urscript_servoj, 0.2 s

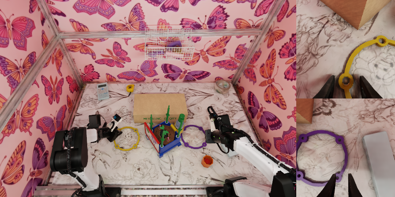R joints 10 67 36 -29 3 8, 274 -261 71, 49 3 -87, 3 -100 -2, 22. L joints 8 95 35 2 34 43, 340 251 14, 50 -51 -70, -71 -71 1, 42. Camera -128 62 880, 64 1 -77, 0 -100 -1
servoj([0.1767, 1.1724, 0.6202, -0.5055, 0.0610, 0.1445]) # right
rq_move(196) # right
servoj([0.1363, 1.6659, 0.6176, 0.0297, 0.6014, 0.7443]) # left
rq_move(141) # left

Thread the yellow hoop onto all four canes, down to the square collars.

servoj([0.1774, 1.1715, 0.6141, -0.5055, 0.0601, 0.1441]) # right
rq_move(192) # right
servoj([0.1363, 1.6659, 0.6178, 0.0297, 0.6002, 0.7443]) # left
